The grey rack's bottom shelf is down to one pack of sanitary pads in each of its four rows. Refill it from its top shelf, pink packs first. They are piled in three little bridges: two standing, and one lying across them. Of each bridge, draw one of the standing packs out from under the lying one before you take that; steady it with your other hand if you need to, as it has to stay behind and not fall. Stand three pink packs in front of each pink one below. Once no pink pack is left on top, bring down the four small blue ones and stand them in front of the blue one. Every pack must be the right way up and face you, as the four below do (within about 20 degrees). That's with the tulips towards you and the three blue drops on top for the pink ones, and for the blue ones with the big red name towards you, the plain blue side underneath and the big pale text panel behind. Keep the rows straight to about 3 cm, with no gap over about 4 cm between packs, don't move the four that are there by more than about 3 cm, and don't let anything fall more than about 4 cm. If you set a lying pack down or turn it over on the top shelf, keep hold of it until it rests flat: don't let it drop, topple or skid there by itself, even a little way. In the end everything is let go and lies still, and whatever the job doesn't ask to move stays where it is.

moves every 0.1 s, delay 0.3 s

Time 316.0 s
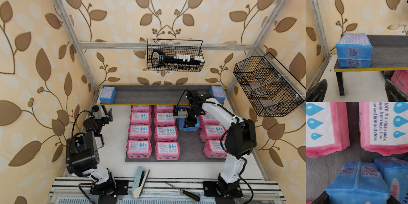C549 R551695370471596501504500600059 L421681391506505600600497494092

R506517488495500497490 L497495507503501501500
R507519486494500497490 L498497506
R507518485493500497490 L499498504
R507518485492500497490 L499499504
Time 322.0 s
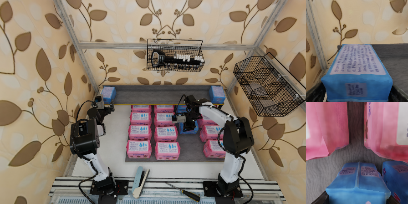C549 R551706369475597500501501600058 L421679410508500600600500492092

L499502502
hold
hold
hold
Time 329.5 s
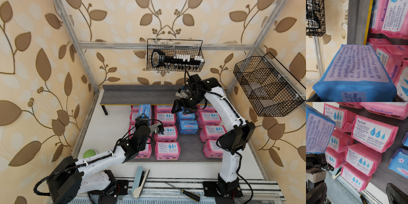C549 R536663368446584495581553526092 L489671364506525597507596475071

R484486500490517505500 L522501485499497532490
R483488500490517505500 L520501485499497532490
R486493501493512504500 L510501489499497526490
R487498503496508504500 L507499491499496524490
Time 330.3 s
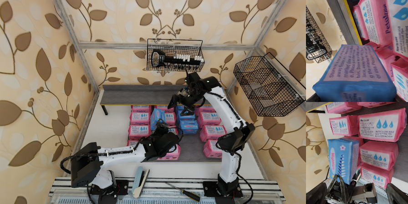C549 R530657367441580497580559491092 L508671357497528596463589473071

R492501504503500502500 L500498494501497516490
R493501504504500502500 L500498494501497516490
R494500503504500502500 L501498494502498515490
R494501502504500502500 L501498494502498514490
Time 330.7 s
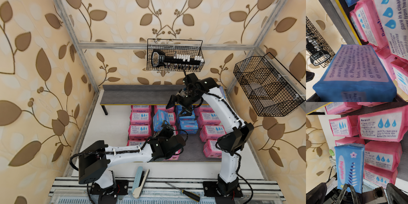C549 R528658367440580496580559488092 L512672355495529596452583472071

R494498502504499502500 L500497494502498514490
R495495502505499502500 L499496496502497512490
R496493502505499503500 L496496497502497511490
R496493502505499503500 L493496498502497509490
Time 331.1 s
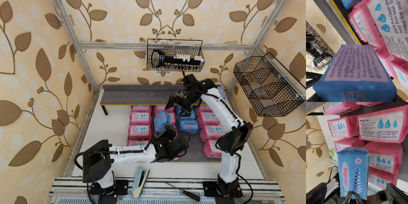C549 R527661367441580495580558486092 L515672353494529595445579473071

R497493502505499502500 L493496498503497508490
R497493501505499502500 L493496498503497508490
R497493500504499502500 L493496498503497508490
R498494500504499502500 L495496498502497507490
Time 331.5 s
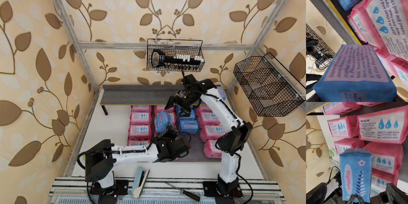C549 R526661368440580496580559487092 L516672353494529595443577472071

R500494499503500501500 L496498499501498505490
R501495499 L497500499501499503490
R501497500 L497501499
L498501499
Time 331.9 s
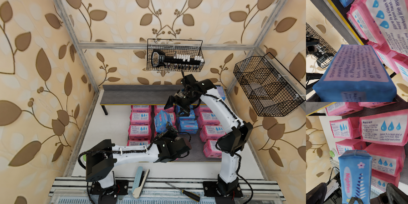C549 R525660368439580498579560489092 L515671353491527596440576473071

L499502499
L499502499
L499502500
L499502500
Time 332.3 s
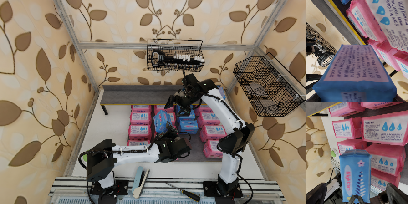C549 R526659368439579499579561490092 L515670353489526596439575473071

L499502500
hold
hold
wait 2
R497505501500500500500
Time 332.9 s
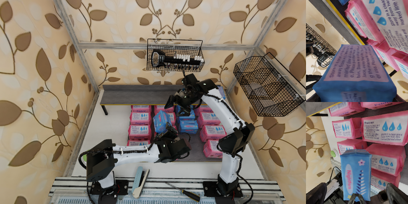C549 R526659368439579499579561490092 L514671352489526596438574473071

R494508502501500501500
R490512503502500502500
R488514503502500502500
R486510503503501503500
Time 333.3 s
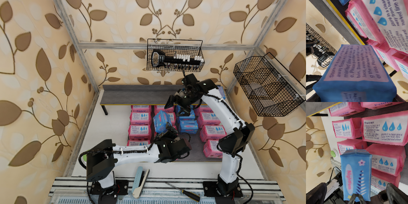C549 R525659368439579499579561490092 L514671352489526596439574473071

R486507503504501503500
R485507502504501503500
R486507502504501502500
R488505503504501502500
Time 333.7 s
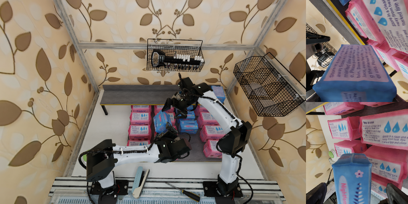C549 R521667368439579497579561490092 L514671352489526596439574473072

R491503504504502501500
R493503504503502501500
R495504503503502501500
R495504502
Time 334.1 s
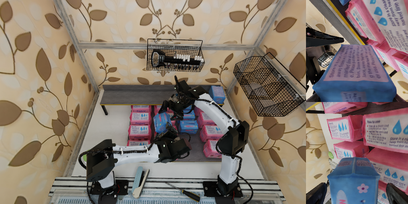C549 R517670368438578498578562491092 L514671352489526596439574473072

R495505502
R495502502
R496502502
R498501502
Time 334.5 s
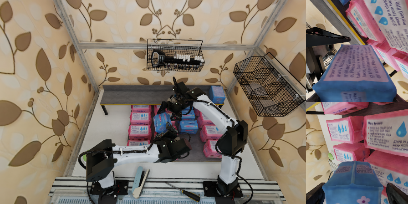C549 R515672368437578498578562491092 L514671352489526596439574473072

hold
R500499501501501500460
R500499501501501500460
R501499501501501500460
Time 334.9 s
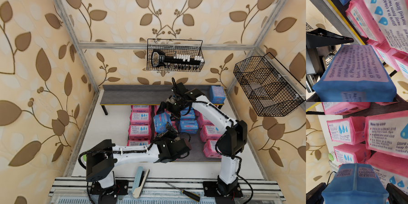C549 R514673368437578499577563491092 L514671352489526596439574473072

R501500501501501499460
R501500501501501499460
R502500501501501499460
R501500501501501500460
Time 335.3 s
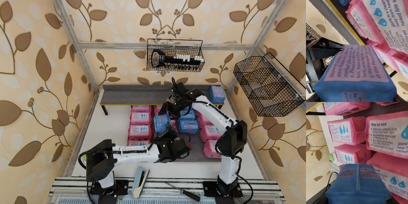C549 R514673368437577499577563491057 L515671352490526596439574473072

hold
hold
hold
hold
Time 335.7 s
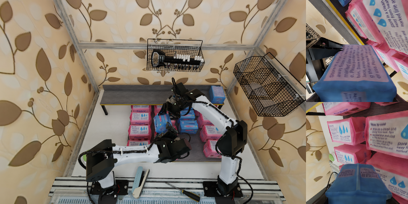C549 R514673368437578499577563491057 L515671352490526596439574473072

L500499500500499500521
L499499500500499500521
L499499500500499500519
R499497498
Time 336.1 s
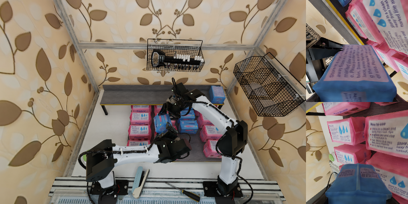C549 R514673368437578500577563490057 L515671352490526596439574473073

R499497497 L502496492
R499497497 L503495484
R505497495502494500490 L504494473
R510498493505488499490 L503496465
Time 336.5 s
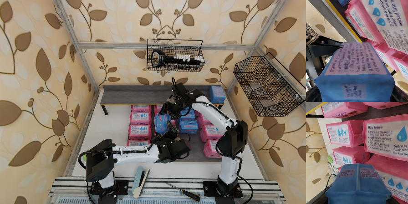C549 R515674369438579502578562491057 L514671352489526596439575472092

R516501492508483497490 L500497467497497497500
R519504492509481496490 L493498472495493493500
R523505490509480495490 L484502485493489489500
R524504488509479495490 L480507493491487488500
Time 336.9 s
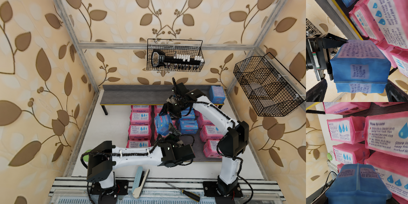C549 R516673367438579500579562499057 L518666343492527596443577473092

R524503486509478495490 L480512497488488486500
R525504485509478494490 L483514499487488485500
R525505485508478494490 L485514502486488484500
R526507485508478493490 L485510503486487482500
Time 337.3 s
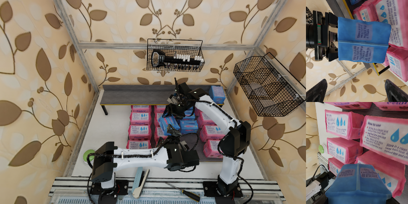C549 R521673366441581497579559517057 L515662339489531594458585467092

R527507485508478493490 L485507503486488481500
R527508485508478493490 L485505503486488480500
R527507485508478493490 L485505503486488480500
R527507485508478493490 L487505503487488479500
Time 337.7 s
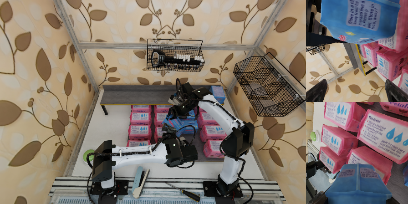C549 R528673363445583494575552541057 L511663341484544588482587454092

R527508485508478493490 L489507502487489480500
R527508485507478492490 L490507502486489479500
R527509485507478492490 L491506503486489479500
R526509486507478492490 L492505503487489478500
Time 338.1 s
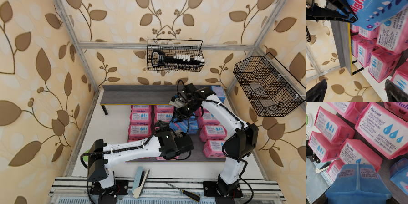C549 R533674361449586493568545558057 L507662343484554583504584446092

R526511485507478492490 L494505503487490477500
R526511485507478492490 L495505502487490477500
R525512485507478492490 L497505503487490477500
R524513485507478492490 L498506503487490477500
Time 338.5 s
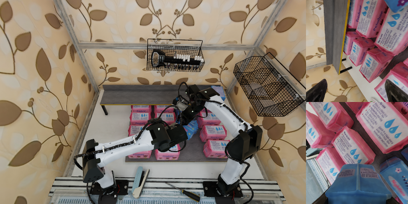C549 R540675358455589493554534577057 L502662346486565574530574440092

R522516485506479492490 L499505503488490476500
R520518486507479493490 L500504503488491475500
R516522488508479493490 L500503503488491475500
R513526489509479493490 L500504503488491476500
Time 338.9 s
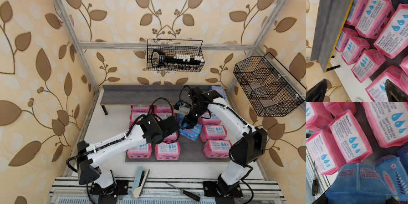C549 R545677355460591493541524588057 L499662348491573568550562439092

R509531490509480494490 L501506503488491476500
R506535491509481494490 L502506503488492476500
R503537491509482495490 L502506503488492476500
R502537493509484495490 L503507502488492476500
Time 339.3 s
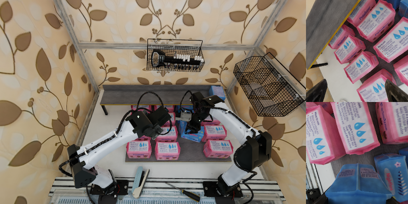C549 R549683351465594495525514596057 L495660350500579561570544443092

R502526497506489496490 L507508500490496482500
R502523500505492497490 L508508500491497483500
R502521502504494498490 L508507501491497483500
R503524498503494497490 L505506502492496483500
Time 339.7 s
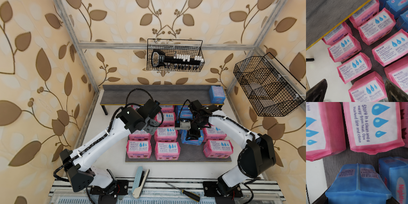C549 R550694347469595497509506599057 L492659352509583556584523451092

R503517497501495497490 L507505501494498487500
R502514500500497497490 L508505501494499487500
R502512502500498497490 L508505502494499487500
R503515501498498497490 L505505503494498486500
